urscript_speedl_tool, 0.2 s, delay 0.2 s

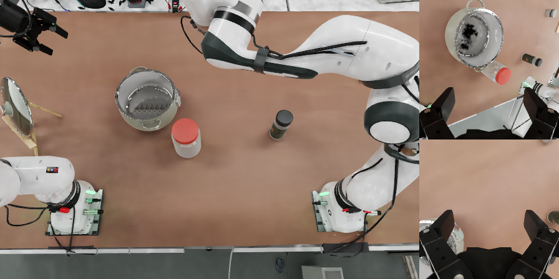R 30 714 660, 16 90 42, 91 3 -42, 88. L -468 699 616, 62 78 -3, 77 -61 19, 88. Camera 1148, 0 92 39, 100 0 0

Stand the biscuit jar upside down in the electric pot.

speedl(in_tool([-0.097, -0.041, -0.003, -0.01, 0.12, 0.06]), a=5) # right
rq_move(0) # right
speedl(in_tool([0.011, 0.096, 0.053, 0.14, -0.18, 0.12]), a=5) # left
rq_move(0) # left
